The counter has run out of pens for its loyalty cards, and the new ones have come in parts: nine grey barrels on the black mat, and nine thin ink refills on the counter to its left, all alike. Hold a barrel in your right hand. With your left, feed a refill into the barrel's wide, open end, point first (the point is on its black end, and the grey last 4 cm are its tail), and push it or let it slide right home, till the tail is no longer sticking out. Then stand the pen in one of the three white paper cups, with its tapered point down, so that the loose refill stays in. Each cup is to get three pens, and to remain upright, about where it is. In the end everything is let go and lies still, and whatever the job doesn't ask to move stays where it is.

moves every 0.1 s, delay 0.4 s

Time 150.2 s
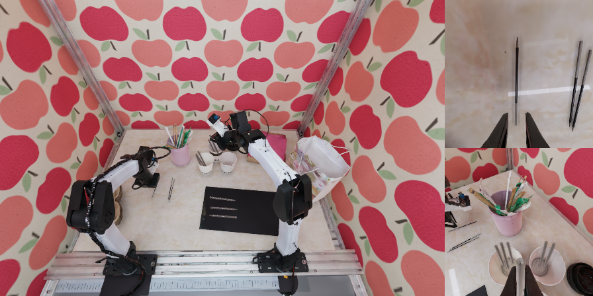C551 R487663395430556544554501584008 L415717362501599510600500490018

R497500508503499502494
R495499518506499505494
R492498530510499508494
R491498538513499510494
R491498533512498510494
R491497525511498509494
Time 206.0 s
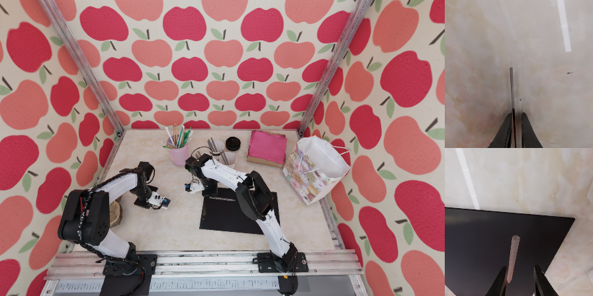C551 R490717352518598499500501600027 L418724341509599495468498405010

L499479502498457504500
L498476502498444506500
L498476501498436507500
L497477499498431508500
L496479499498429508500
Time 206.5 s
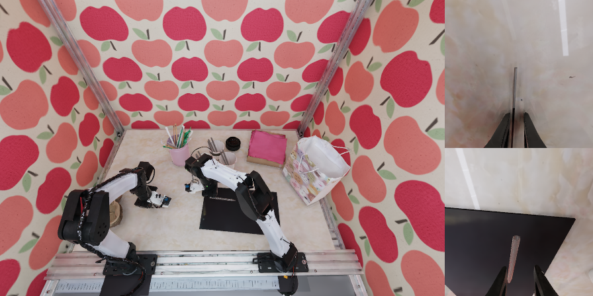C551 R490717352518598499500501600027 L418724341509599495481496402014

L496480500499427509500
L496480501500426509500
L496480501502426509500
L495481502503426508500
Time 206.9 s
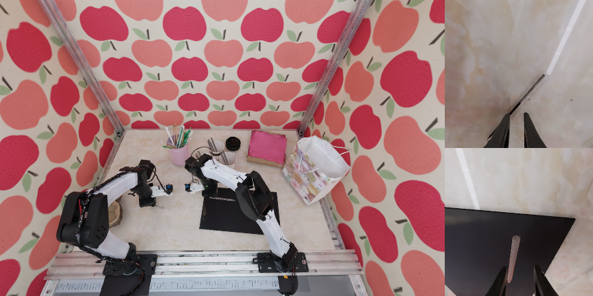C551 R490717352518598499500501600027 L419721341507600496539493408014

L494482502504425508500
L494484502505425508505
L494485502506425508500
L494486502507426508500
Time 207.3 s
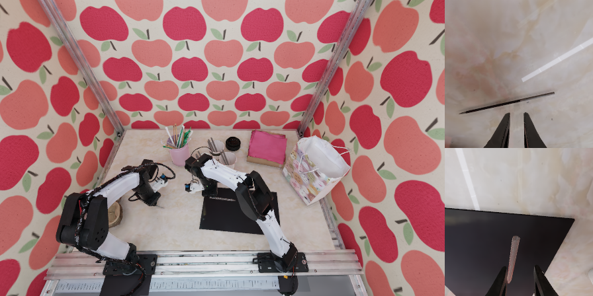C551 R490717352518598500500500600027 L420719341502600496589496454014

L493489502508426507500
L492492501508428507500
L492495500508430506500
L491497500508443506500
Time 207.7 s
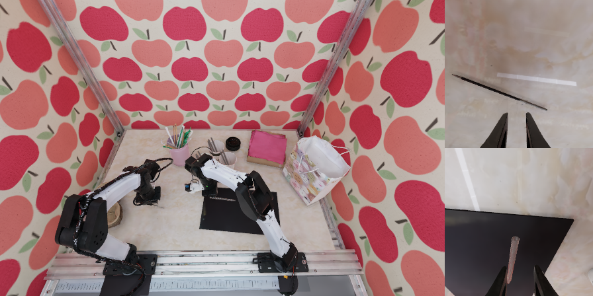C551 R490717352517598500500500600027 L420718341499600498597501523019

L491497501507455505500
L491494502506471505500
L492492502505483505500
L492492501504491504500
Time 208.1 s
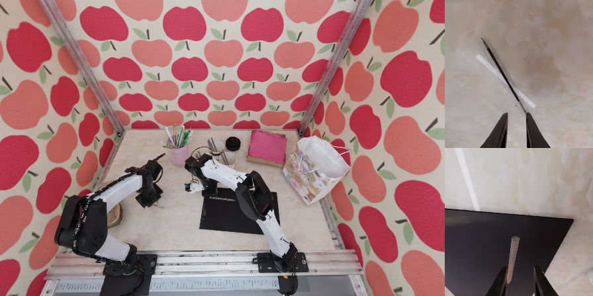C551 R490717352517598500500500600027 L421718341495600500562503579019

L492492500503496504500
L492492500502498504500
L492491500502499504500
L493492499502499504500
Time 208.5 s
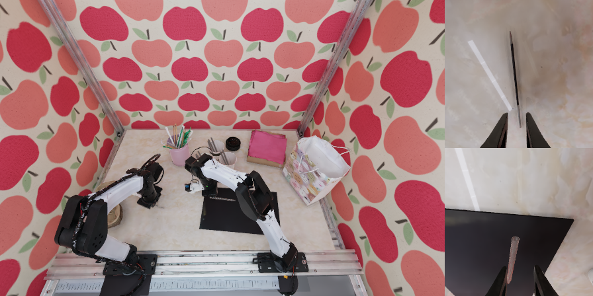C551 R490717352517598500500500600027 L420719341494600501536501593019

L494494498
L496497498
L498499498
hold
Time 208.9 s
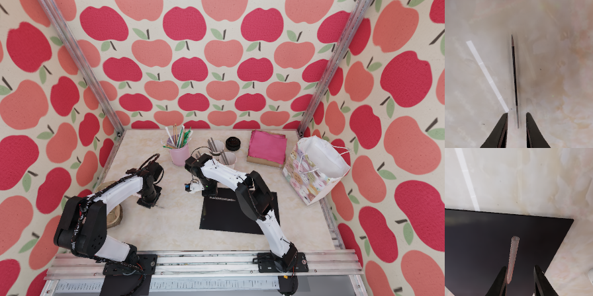C551 R490717352517598500500500600027 L420718342492600503534499594019

hold
hold
hold
hold
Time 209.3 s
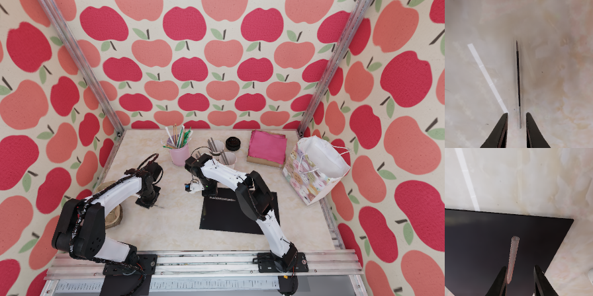C551 R490717352517598500500500600027 L418717341490599504533500594019

L501500502
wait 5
R500503497500505500500 L502504501500498499500
R499506495500510500500 L503508502500497499500
R499511494500512500500 L503514502500496499500
R498515493500512500500 L504518503500495499500
R498517495499509500500 L504520501500496499500
R498517496499506500500 L503520498
